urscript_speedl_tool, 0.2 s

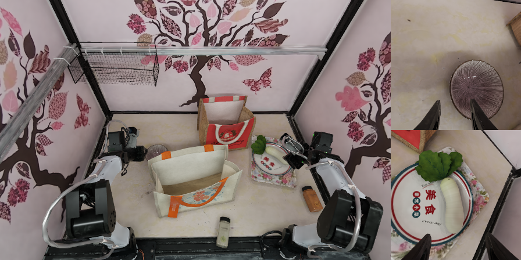R 448 755 492, -8 77 64, 74 -38 55, 68. L -242 785 515, 27 72 64, 96 -23 -15, 36. Camera 896, 1 77 64, 100 -2 0

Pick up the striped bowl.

speedl(in_tool([-0.032, 0.008, 0.051, -0.06, 0.08, -0.11]), a=5) # right
rq_move(75) # right
speedl(in_tool([0.000, 0.000, 0.000, 0.00, 0.00, 0.00]), a=5) # left
rq_move(160) # left
